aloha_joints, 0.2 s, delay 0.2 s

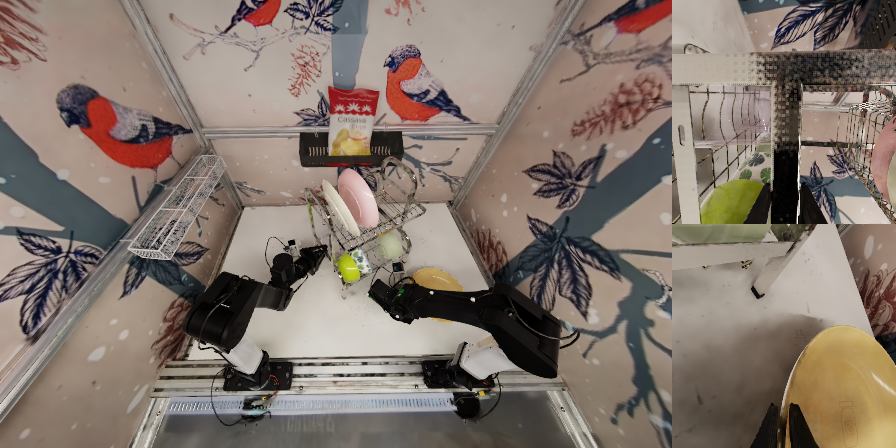R joints 50 92 41 -36 54 45, 257 -209 61, 63 -50 -59, -16 -83 53, 7. L joints -18 98 26 67 27 -87, 372 108 146, 71 -70 -9, 6 -8 100, 19. Camera -48 62 797, 64 0 -77, -1 -100 -1
[-0.309, 1.706, 0.456, 1.163, 0.473, -1.511, 0.21, 0.875, 1.603, 0.715, -0.630, 0.945, 0.791, 0.08]

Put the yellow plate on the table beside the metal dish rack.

[-0.304, 1.704, 0.456, 1.154, 0.474, -1.510, 0.06, 0.881, 1.624, 0.708, -0.574, 0.994, 0.780, 0.00]
